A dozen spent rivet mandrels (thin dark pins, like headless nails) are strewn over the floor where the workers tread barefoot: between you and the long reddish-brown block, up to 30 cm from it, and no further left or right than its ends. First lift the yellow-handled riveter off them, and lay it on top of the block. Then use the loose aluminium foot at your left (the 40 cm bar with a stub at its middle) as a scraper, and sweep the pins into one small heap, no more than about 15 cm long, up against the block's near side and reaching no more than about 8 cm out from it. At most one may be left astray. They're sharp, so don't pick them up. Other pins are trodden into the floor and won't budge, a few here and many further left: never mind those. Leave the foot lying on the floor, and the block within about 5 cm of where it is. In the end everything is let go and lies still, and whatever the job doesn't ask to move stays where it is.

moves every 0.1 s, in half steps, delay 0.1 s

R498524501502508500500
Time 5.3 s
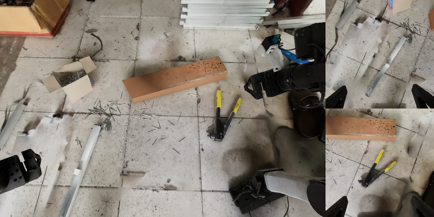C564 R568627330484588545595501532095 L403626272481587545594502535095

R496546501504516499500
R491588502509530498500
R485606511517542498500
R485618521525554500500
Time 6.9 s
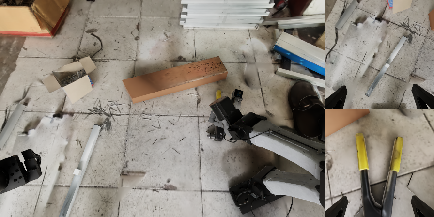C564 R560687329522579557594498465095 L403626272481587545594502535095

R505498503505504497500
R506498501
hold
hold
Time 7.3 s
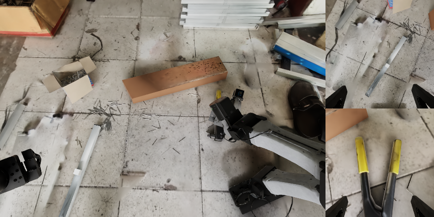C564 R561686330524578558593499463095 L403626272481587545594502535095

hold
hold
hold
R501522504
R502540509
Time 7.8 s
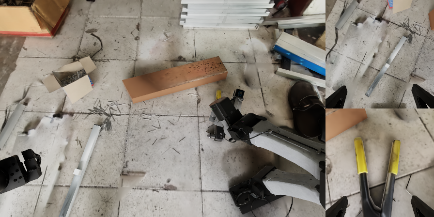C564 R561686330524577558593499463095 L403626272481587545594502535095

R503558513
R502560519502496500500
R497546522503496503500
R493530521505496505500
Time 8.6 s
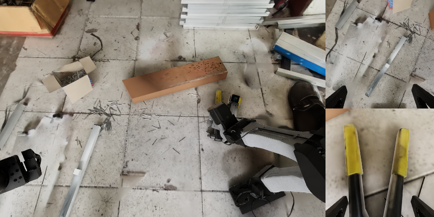C564 R562698332525577559593498464086 L403626272481587545594502535095

R499502504498498501460
R500502502498498501460
R500502500498498501460
R500502500498500500464
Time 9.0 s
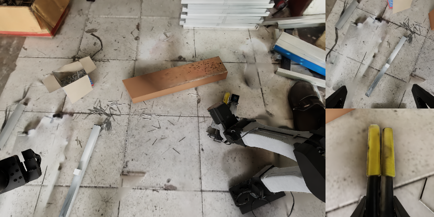C564 R562698332524577559593499464037 L403626272481587545594502535095

R500502500498500500464
R500502500498500501464
hold
hold
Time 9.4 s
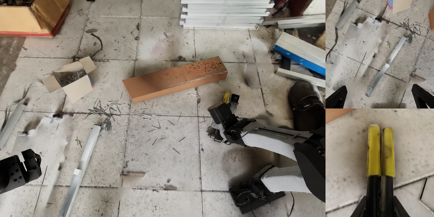C564 R562698332524577559593499464037 L403626272481587545594502535095

hold
hold
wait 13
R498482500
R496460501
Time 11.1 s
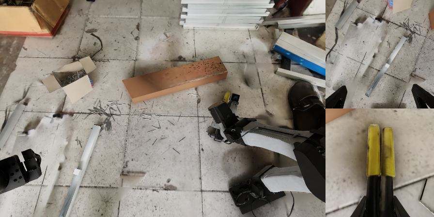C564 R562698332524577559593499464037 L403626272481587545594502535095

R495422505
R493386513
R488354526512498501490
R484334541520494501490
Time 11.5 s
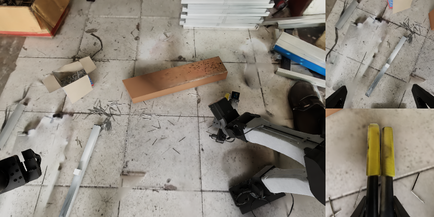C564 R561692330523583552594495466037 L403626272481587545594502535095

R474354556523474499490
R469380562521456497490
R462416565519440496490
R456432570521432497490
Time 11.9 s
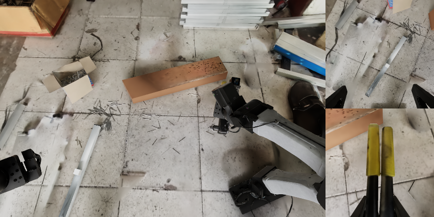C564 R557677334514583554598496480037 L403626272481587545594502535095

R446434580526426502490
R437428592532422506490
R431424601535420508490
R426420602538420511490
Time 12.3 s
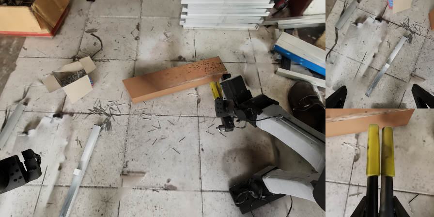C564 R553678338497587549599496513037 L403626272481587545594502535095

R426418602540418512490
R427416600542418514490
R427418600542416514490
R427418598542416514490
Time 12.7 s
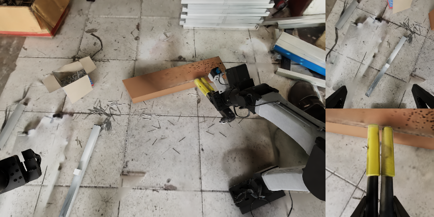C564 R547678346476587543588501548037 L403626272481587545594502535095

R424418593540416514490
R426422587538416513490
R422432584534416512490
R418442583530414513490
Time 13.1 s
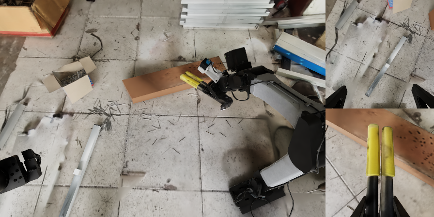C564 R539675357457584534565502576037 L403626272481587545594502535095

R413452586528420513490
R412460584526426512490
R413466578524438512490
R415470572521444513490
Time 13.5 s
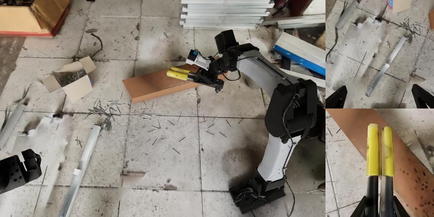C564 R529676371447582519535501594037 L403626272481587545594502535095

R418480558520454513490
R425486546515460514490
R447494524513472513490
R462496511513480513490
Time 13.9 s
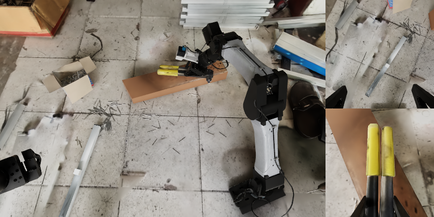C564 R520682382443582510516499599037 L403626272481587545594502535095

R474492506513486513490
R475494508515490514490
R477500509514492512490
R481504510512494509490
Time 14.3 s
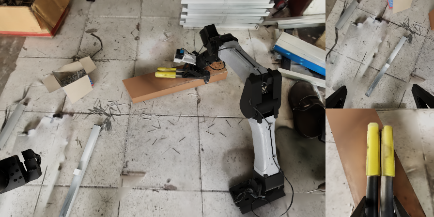C564 R518685382440580508511499599037 L403626272481587545594502535095

R486496509513494507490
R486496509513494507490
R486496509513494505490
R486496509511494505490
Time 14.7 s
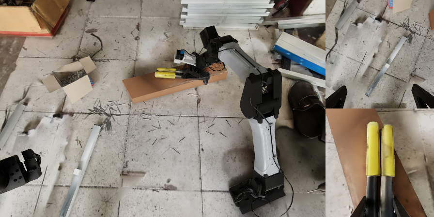C564 R518686381439579508511499599037 L403626272481587545594502535095

R486496509511494505490
R486496509511494505490
R486496509511496505490
R486496509509496504490
R486496509509496504490
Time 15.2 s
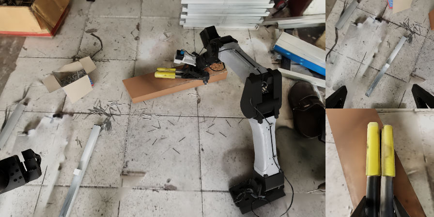C564 R518686382439579508510498599037 L403626272481587545594502535095

R493498504509496504528
R500500500509496504528
R502496499508498502525
R504478501
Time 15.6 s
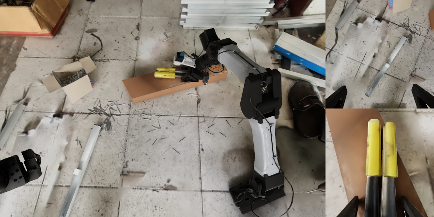C564 R517688382437577509509496600063 L403626272481587545594502535095

R511456497 L504522501502506500500
R516434494 L506542501506512499500
R531404483501506496500 L514574501512524501492
R544372478502510499500 L517584506520532503492
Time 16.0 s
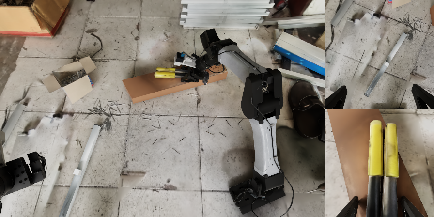C564 R517687381437577508508496600063 L404633272484589543594501533093

R574356456501528496500 L517588514527538507490
R605356441497546495500 L515586524531542507494
R628376420492562492500 L511584529535544508491
R632392423488570489500 L511584531537546509494
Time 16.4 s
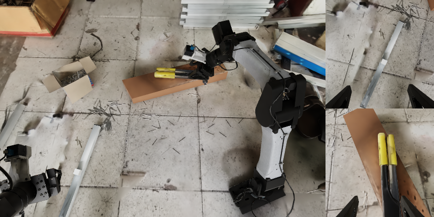C564 R526668373438577515518496598063 L408652269494587549598497519081

R631406425486576488500 L513582532537546509491
R631414427484578488500 L515580532537548509494
R635420417482580489500 L515580532539548509491
R636420413480580489500 L513582530539546509494
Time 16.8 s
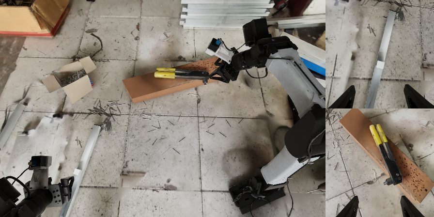C564 R545652361448579532549497587063 L411672269505581558600494500070

R636424407478580490500 L511568529535542510493
R635426403478580490500 L508552529531536509500
R633430398476578490500 L501514529528526511500
R631424400478576490500 L498494524522518510500
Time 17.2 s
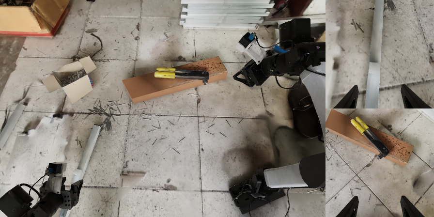C564 R564639348464583543577501564063 L414686270515576563598494483063

R609432413481564491500 L500484518517512506500
R589446423483552492500 L501486513512508503500
R553474441485534494500 L504490507508506500500
R531488458487522495500 L505492505507504498500
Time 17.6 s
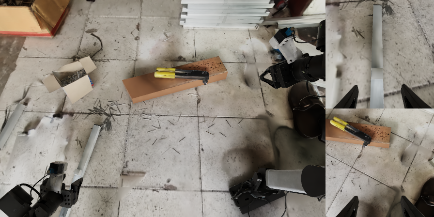C564 R580628338478586547592502539063 L413686272516572567598500478063

R519494472491514494500 L503494505507504498500
R517490479497512495500 L503496503
R516488483499510494500
R516486485499510494500
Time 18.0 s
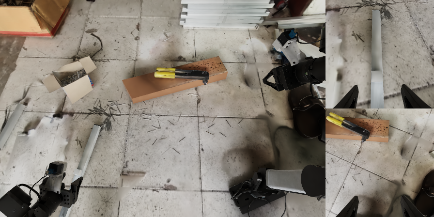C564 R581629335480588544593503536063 L413685273517570569597500476063

R513486489501508494500
R508488492501506496500 L500504498
R505494495 L500504498
L500504498
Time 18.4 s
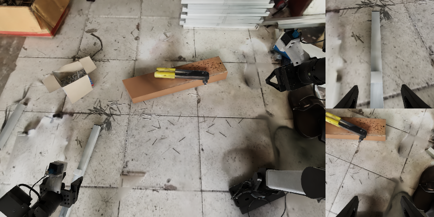C564 R582627334484588545595501533063 L414684273518570570597500476063

hold
hold
hold
hold
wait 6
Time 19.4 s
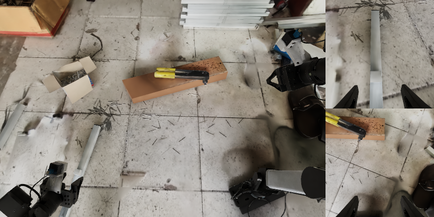C564 R583627333485588544595501532063 L414685273518570569597499476063

hold
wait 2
L500520500
L502542499
L502560499498502500500
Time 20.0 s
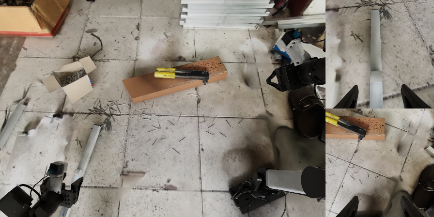C564 R583627334485588544595501532063 L414687272518570569597499476063

L500560502
L492542508504502507500
L489528512506502510500
L487508513508502510500
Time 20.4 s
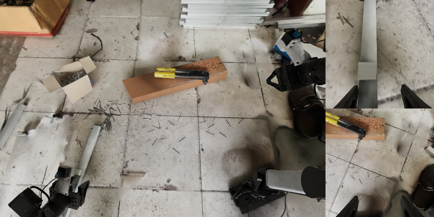C564 R583627334485588544595501532063 L416697271521572567597495476063

L489500512506502508500
L494496509504502507500
L497498505
hold
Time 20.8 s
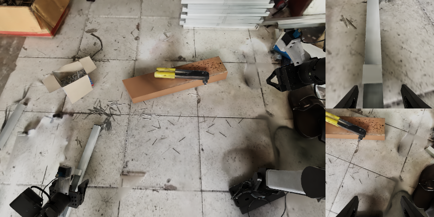C564 R582627334484588544595501532063 L414698272519570569597498475063

hold
L500500500500500500460
L500500500500500500460
L500500500500500500460
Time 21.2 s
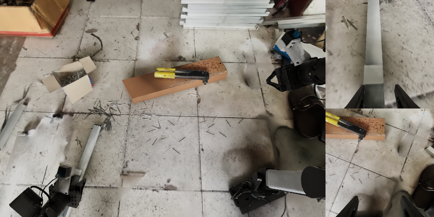C564 R582627334484588544595501532063 L414698272518570569597499475034

L502502499498500500476
L500500498498500500476
L500500498498500500477
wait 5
L515498497500496502490
L530494495499492504490
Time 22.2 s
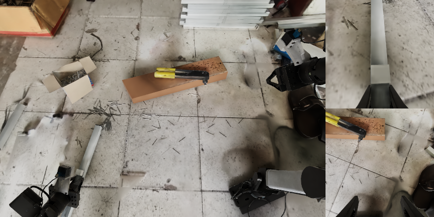C564 R582627334484588544595501532063 L414698272518570569597500475024

L560492498501484504490
L576490502501476504490
L581492513501466502490
L575492522502456500490
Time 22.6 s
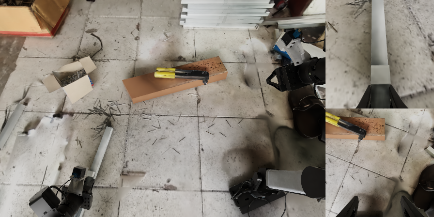C564 R582627334484588544595501532063 L427697271516572568596504474024

L565496528502446499490
L556498532503440497490
L542498533505436497490
L535500533505436497490
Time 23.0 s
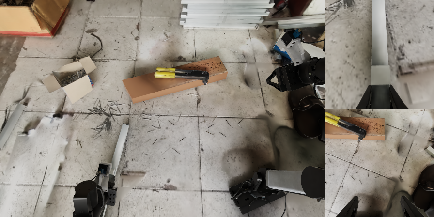C564 R582627334484588544595501532063 L445697273508574567598506481024

L536502531503440497490
L539504528503444495490
L544506523503448495490
L550508516503452495490
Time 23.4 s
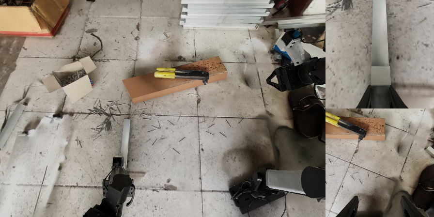C564 R582627334484588544595501532063 L455698278494574567600509500024

L551514510501456494490
L550516506500460492490
L551516508500468492490
L558518508498474491490
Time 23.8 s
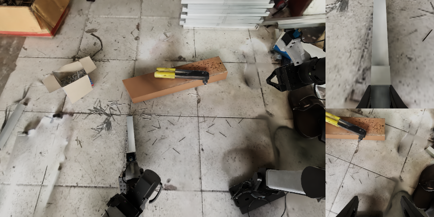C564 R582627334484588544595501532063 L466698282483572567598509515024

L564518509498480493490
L569518511495486495490
L575518512496492493490
L577520512495496495490
